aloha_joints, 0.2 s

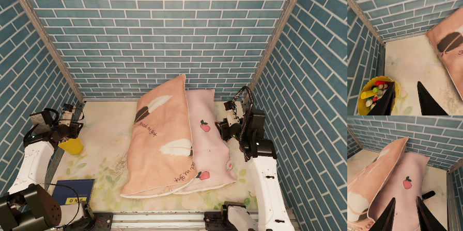R joints -5 60 65 -39 -22 -15, 324 -271 302, 80 30 -52, 36 -93 1, 42. L joints 22 75 61 -27 20 25, 373 395 223, 79 -5 -61, -16 -98 -12, 44. Camera -118 -61 883, 64 -1 -77, -1 -100 0
[0.388, 1.316, 1.067, -0.468, 0.355, 0.445, 0.46, -0.093, 1.052, 1.133, -0.673, -0.391, -0.260, 0.44]

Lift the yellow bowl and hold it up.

[0.489, 1.401, 1.212, -0.702, 0.514, 0.656, 0.45, -0.007, 1.071, 1.230, -0.832, -0.441, -0.336, 0.35]
